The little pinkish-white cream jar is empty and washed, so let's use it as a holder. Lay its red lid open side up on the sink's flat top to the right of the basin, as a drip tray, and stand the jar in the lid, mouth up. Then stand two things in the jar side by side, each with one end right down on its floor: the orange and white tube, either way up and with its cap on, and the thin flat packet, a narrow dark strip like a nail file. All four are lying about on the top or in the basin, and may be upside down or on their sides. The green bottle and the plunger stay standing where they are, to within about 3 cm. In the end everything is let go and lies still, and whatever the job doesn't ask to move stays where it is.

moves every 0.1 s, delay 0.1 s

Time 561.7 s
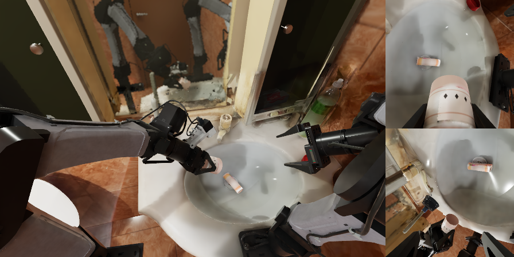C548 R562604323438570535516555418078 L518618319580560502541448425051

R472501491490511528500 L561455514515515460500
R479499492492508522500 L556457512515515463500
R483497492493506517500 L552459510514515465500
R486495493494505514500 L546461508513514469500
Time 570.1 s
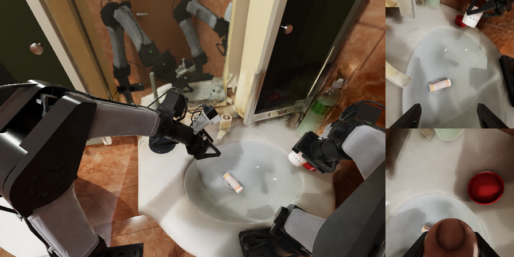C548 R590619328517587546574519436053 L519615333584554500522466409070

R550484513506500468500 L499487504503500498500
R542485510506502474500 L500491502
R535483511506503480500 L500497501
R530482510506504484500
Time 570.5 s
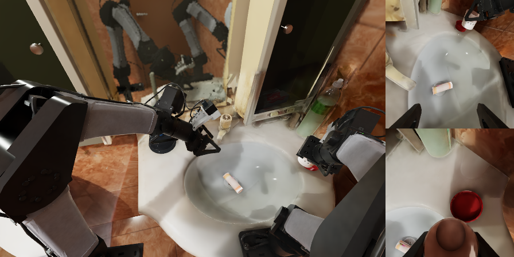C548 R596621328530583547579506439053 L519611335585552503522469407070

R528480511507505486500 L500502498
R526481511507505487500 L500502498
R525482510506505488500 L501502498
R524482510506505488500 L501502498
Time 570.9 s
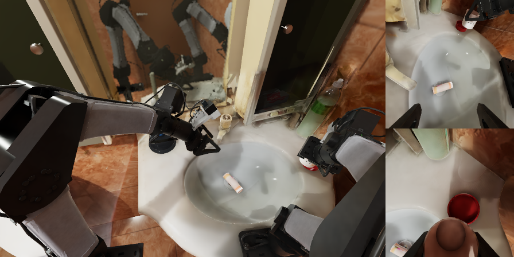C548 R597620329532582548579504439053 L519611335585552503522469407070

R522483509506504489500 L501501498
R518485509506503491500 L500501498
R513488509505502494500 L501501498
R508491508504501496500 L500502498
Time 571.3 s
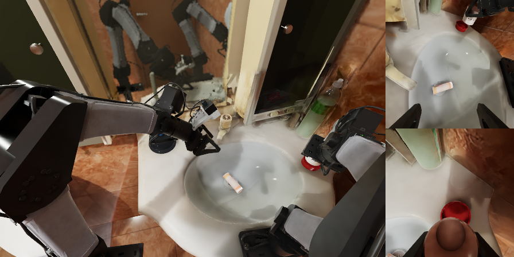C548 R602618330540578548577500437053 L519611335585552502522469407070

R504494506503500498500 L500502499
R502496504 L500502499
R500498503 L500502499
R500499502 L500502499
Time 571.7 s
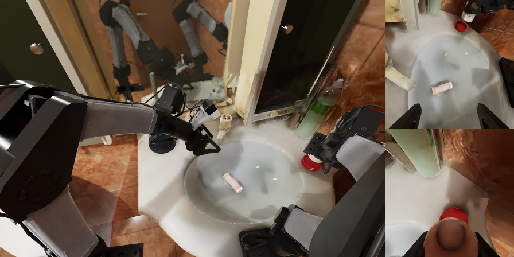C548 R603616331542576550577500436053 L519611334585552502521469407070

L500502499
hold
R499498501
R499498501 L500502499
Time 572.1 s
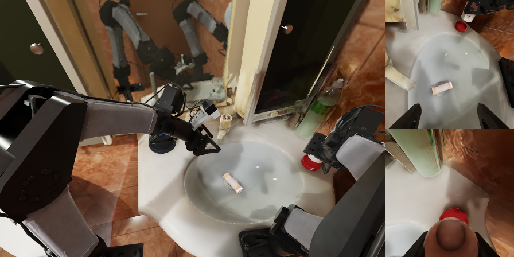C548 R603617331542576550577500436053 L519611334585552502521469407070

R499498501
R500498501
R500498501
hold
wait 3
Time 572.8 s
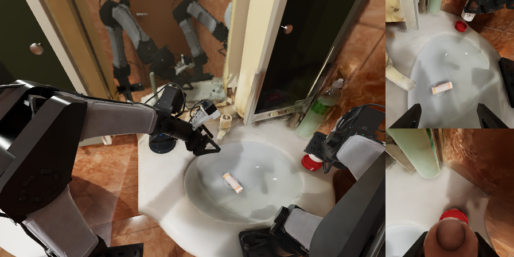C548 R603616331542576550577500436053 L519612334585552502521468408070

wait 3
R507501506502499499500
R515501511503499498500
R514510510502499498500
R509514508502499498500
R503515504501499498500
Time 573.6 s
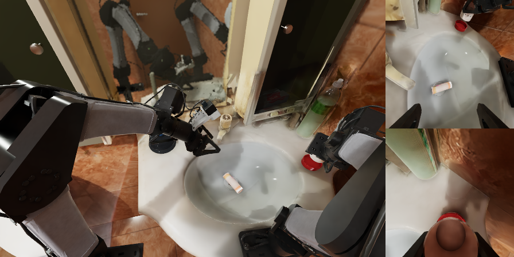C548 R607619333541576550577501436053 L519612334585552502521468408070

R498518499500499500500
R495519496
R495517495
R496512496
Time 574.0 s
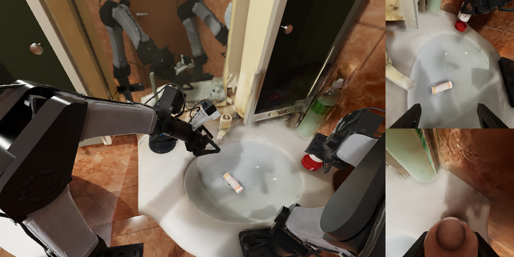C548 R607621333541576551577501436053 L519612334585552502521468408070

R496511497
R496511496
R496511496
R496510496
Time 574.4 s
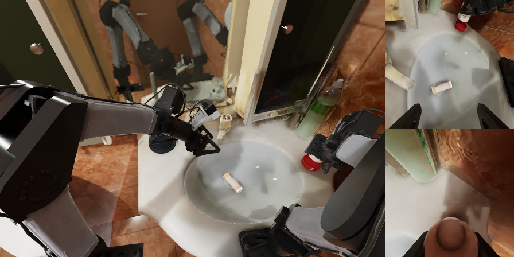C548 R607622333541576551577501436053 L519612334585552502521468408070

R497507498
R499502500
hold
hold
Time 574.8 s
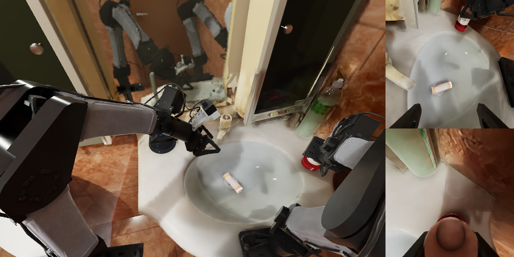C548 R606623332541576550577501436053 L519612334585552502521468408070

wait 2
R500501500
R501502501500500499500
R500503501
R500505501
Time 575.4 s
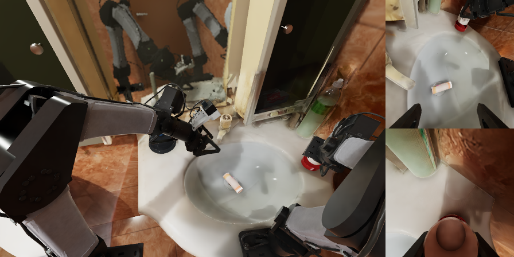C548 R606624333541576550577501436053 L519612334585552502521468408070

R500505500
R501505500
R501504500
R502504500
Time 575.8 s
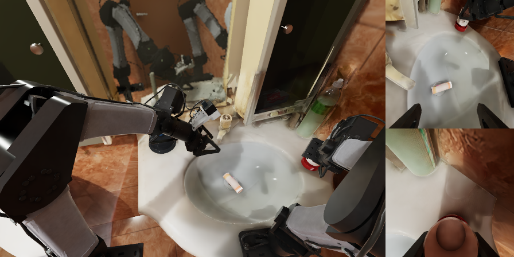C548 R606625333541576550577501436053 L519612334585552502521468408070

R501504500
R501505500
R501505500
R501506499
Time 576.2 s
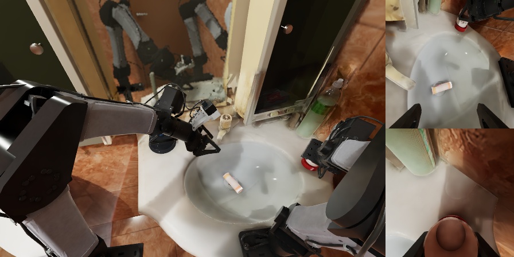C548 R606627333541576550577501436053 L519612334585552502521468408070

R500507499
R499508498
R500505499
R501502499
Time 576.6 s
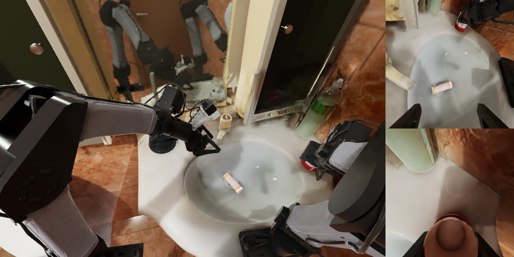C548 R606629332541576550577501436053 L519612334585552502521468408070

hold
hold
hold
hold
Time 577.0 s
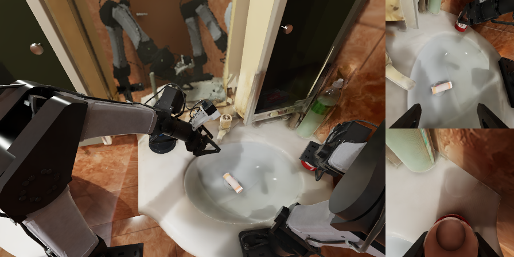C548 R606629333541576551577500436053 L519612334585552502521468408070

hold
R500501499499500500518
R500501499499500501518
R500501499499500501511
R499502499
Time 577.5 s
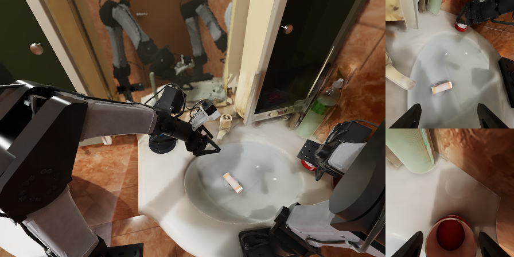C548 R606629333542575551577500436070 L519612334585552502521468408070

R499502499
R499502499
R492500491496500503500
R485499484494500506500
R483488478491497503500
R484476476489494498500
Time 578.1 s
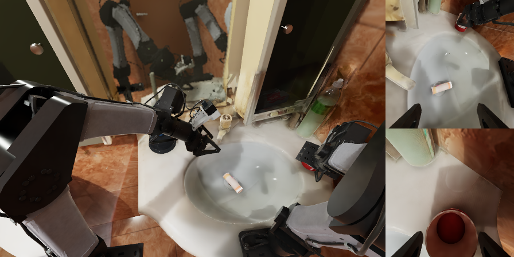C548 R603629329539579548578500437070 L519612334585552502521468408070

R474473478488486494500
R464474480487480492500
R449491485487473494495
R441506490488469497495
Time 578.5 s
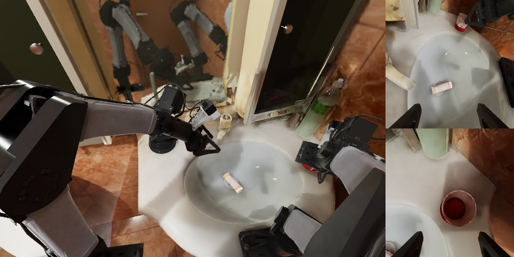C548 R594620326536578550588490453069 L519612334585552502521468408070

R439525493487467500495
R438540493487467504500
R438547494487467506495
R439546498490466507495
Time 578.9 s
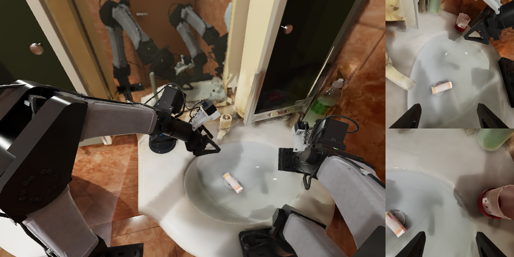C548 R576628325519584551598486487063 L519612334585552502521468408070

R440544503493465507500
R441542506496465507500
R446539505497466507500
R449538503497468507500
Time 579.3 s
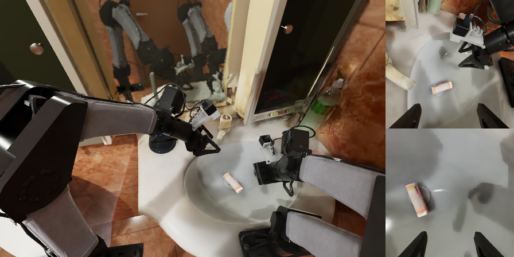C548 R557645323494592539597495525060 L519612334585552502521468408070

R461533501498473505500
R469530499498476505500
R480523497497484504500
R486519494496488503500
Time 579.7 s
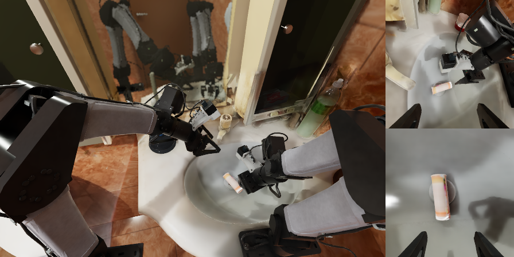C548 R548656320483594528588502548060 L519612334585552502521468408070

R490510497498493503500
R493503500500495503500
R494499502501497503500
R494499501500498503500
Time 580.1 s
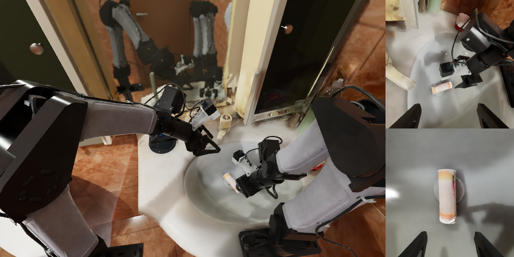C548 R547659320481595526585503552060 L519612334585552502521468408070

R494499499500498503500
R494499498499498503500
R495499498
R497500498
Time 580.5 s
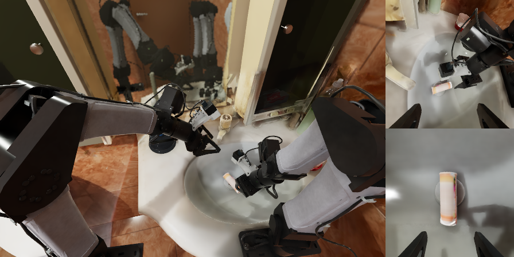C548 R546659320479594527585504553060 L519612334585552502521468408070

R498500498
R499500498
hold
hold
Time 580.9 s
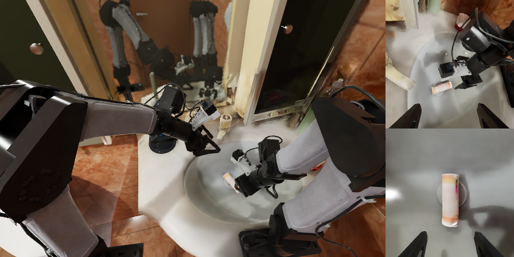C548 R546659320478594527584504553060 L519612334585552502521468408070

hold
hold
hold
hold
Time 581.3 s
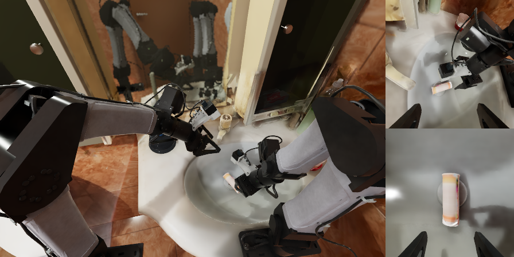C548 R546659320478594526584505553060 L519612334585552502521468408070

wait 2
R500503508504501499500
R500506516507501499500
R500512516507501499495
R500514516507502499495
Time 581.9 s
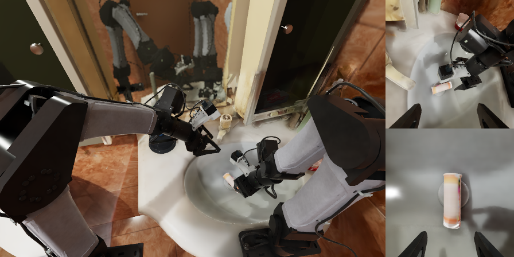C548 R545661320478594525584505555058 L519612334585552502521468408070

R500515514506502500494
R499515512505503500494
R500515510505503500495
R499513510504503500500
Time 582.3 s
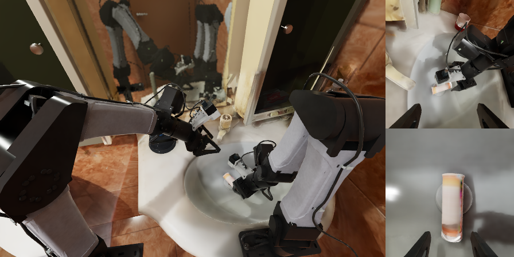C548 R544668320477594524583506556050 L519612334585552502521468408070

R500511510504503500500
R500509509504503500500
R500506507503504500500
R500505505502504500500
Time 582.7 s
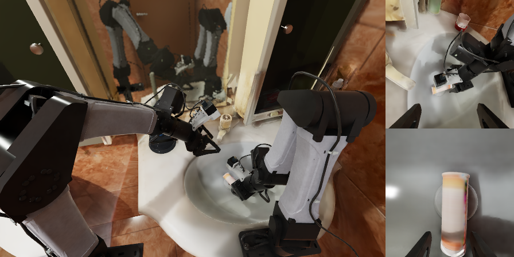C548 R543672320477594524583506556049 L519612334585552502521468408070

R501502505502503499495
R502501505502504499495
R503500504502504499494
R503500504502504499494
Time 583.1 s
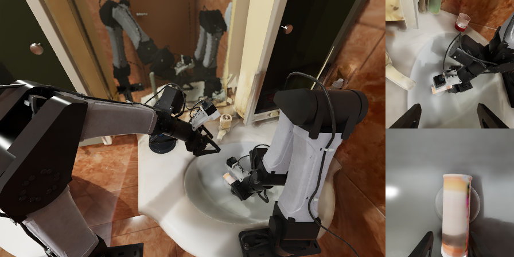C548 R543672321477594525583506556043 L519612334585552502521468408070

R503500503501504499500
R503500503501504499500
R503500502501503499500
R503501501
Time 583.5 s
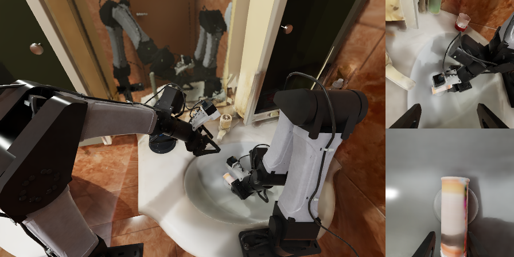C548 R543672322477594526584505554039 L519612334585552502521468408070

R503501499
R503501498500501499495
R502500498499500499495
R501501497499500500494
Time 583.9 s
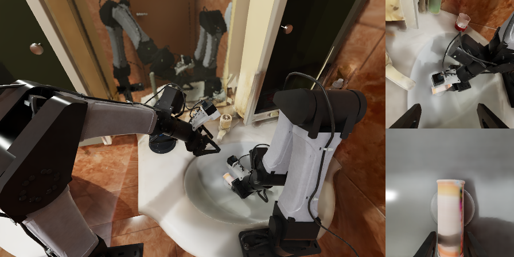C548 R543672323478594527584504554035 L519612334585552502521468408070

R501501496499500500494
R501501496499500500494
R500500496499500500494
R500500497499500500494
